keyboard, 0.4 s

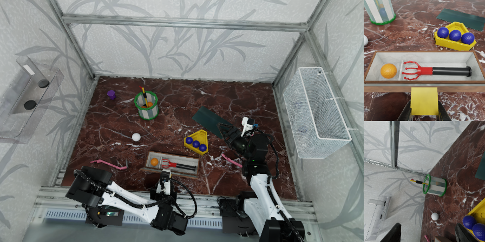R 171 761 418, -62 14 77, 32 94 9, 58. L -58 858 221, 13 49 86, 99 0 -15, 26. Camera 972, 0 86 51, 100 0 0

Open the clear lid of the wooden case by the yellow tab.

L> x2
